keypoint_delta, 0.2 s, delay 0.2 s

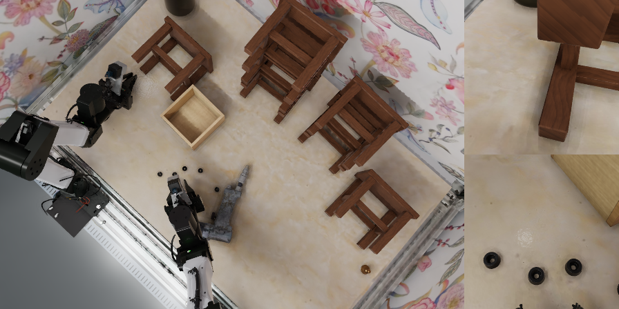R -151 1103 46, -26 57 78, 95 0 32, 33. L -305 1105 378, 45 43 78, 87 -3 -49, 14. Camera 1146, 0 99 13, 100 0 0

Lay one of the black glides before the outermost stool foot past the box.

R496501502501501499492500498 L501504500500501499510501495
